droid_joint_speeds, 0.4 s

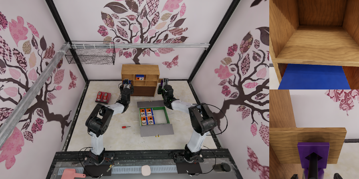R joints 18 106 60 30 19 6, 521 -188 176, 96 -2 -26, -3 -100 0, 43. L joints -28 111 62 44 -27 -4, 514 118 201, 100 -1 -8, -1 -100 1, 64. Camera -112 77 890, 64 -2 -77, -2 -100 1

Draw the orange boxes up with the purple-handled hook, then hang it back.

[-0.01, 0.05, 0.04, 0.01, -0.01, 0.00, 0.55, 0.04, 0.15, 0.14, 0.03, 0.01, 0.00, 0.36]
